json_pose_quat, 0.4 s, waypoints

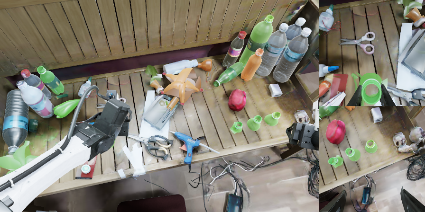R 350 -406 179, 56 -4 -83, -8 -100 0, 79. L 363 199 114, 63 9 -77, 12 -99 -1, 26. Camera 52 13 797, 49 5 -87, 11 -99 0
{"right": {"position": [0.350, -0.406, 0.179], "rotation": [0.009, 0.956, -0.038, 0.291], "gripper": 0.079}, "left": {"position": [0.363, 0.199, 0.114], "rotation": [0.028, -0.939, -0.056, -0.337], "gripper": 0.026}}

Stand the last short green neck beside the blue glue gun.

{"right": {"rotation": [0.010, 0.956, -0.039, 0.291], "gripper": 0.080}, "left": {"position": [0.383, 0.056, 0.122], "rotation": [-0.072, -0.915, 0.209, -0.337], "gripper": 0.021}}
